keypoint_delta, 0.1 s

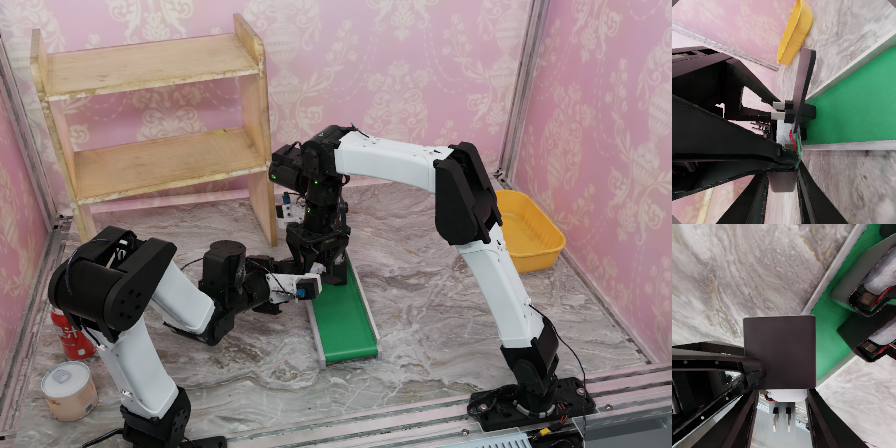R -39 717 866, -13 98 -12, 77 18 62, 48. L -77 726 869, 61 24 76, 13 91 -39, 28. Camera 852, 0 58 81, 100 0 0

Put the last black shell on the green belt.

R500500499490498493513502512 L498500500499496503501507498
